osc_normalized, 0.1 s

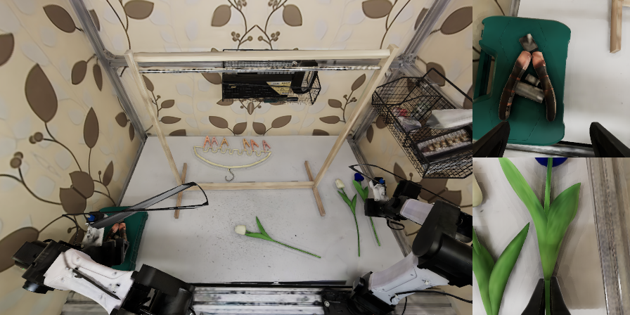R 326 -471 19, 50 -4 -86, -9 -100 0, 4. L 129 451 141, 51 5 -86, 11 -99 1, 85. Camera -58 63 802, 64 1 -77, 1 -100 0

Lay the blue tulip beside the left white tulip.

[0.000, 0.000, 0.000, 0.000, 0.000, 0.000, 1.00, 0.000, 0.000, 0.000, 0.000, 0.000, 0.000, -0.83]
